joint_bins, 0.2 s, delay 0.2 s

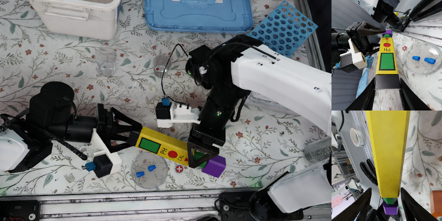R joints 31 94 59 -78 -31 -43, 115 -134 97, -57 26 -78, 73 -28 -63, 59. L joints -40 93 18 47 49 78, 163 0 88, -4 -95 -29, -54 27 -80, 44. Camera -1 3 694, 34 -12 -93, -4 -99 11

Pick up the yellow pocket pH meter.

130 128 125 131 128 130 163 128 128 128 128 128 128 0
